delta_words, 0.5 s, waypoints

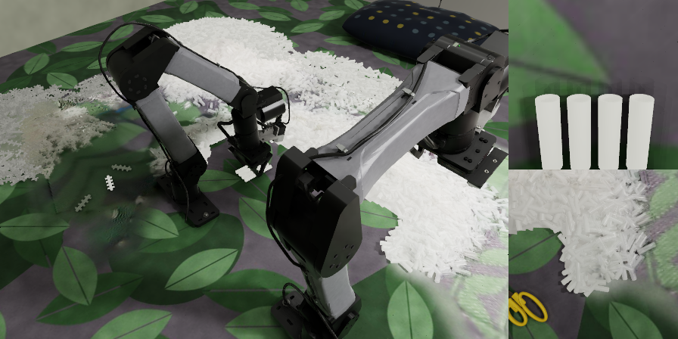R 320 445 492, 32 89 31, 68 1 -73, 92. L -4 719 787, 11 99 9, 63 0 -77, 53. Camera 733, 0 68 73, 100 0 0

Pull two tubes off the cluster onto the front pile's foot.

R left 87 down 65 away 88 tipnear 2 cw 4 tipleft 1 L left 3 up 33 away 3 tipright 2 close 41
